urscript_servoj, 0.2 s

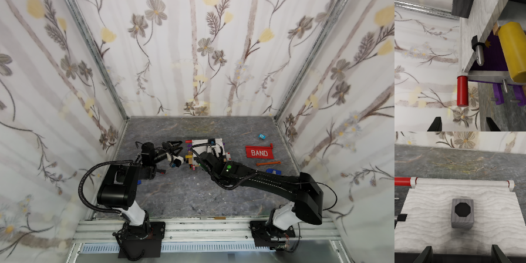R joints 60 90 67 -24 44 36, 301 -14 193, 84 7 -54, 11 -99 3, 55. L joints -5 95 32 55 49 85, 375 143 166, 57 -81 -10, -21 -2 -98, 41. Camera -127 63 893, 64 -2 -77, -1 -100 1
servoj([1.0519, 1.5694, 1.1696, -0.4174, 0.7649, 0.6254]) # right
rq_move(107) # right
servoj([-0.0796, 1.6566, 0.5584, 0.9656, 0.8498, 1.4834]) # left
rq_move(144) # left

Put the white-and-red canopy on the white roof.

servoj([1.0535, 1.5530, 1.1764, -0.3986, 0.7932, 0.6264]) # right
rq_move(106) # right
rq_move(142) # left
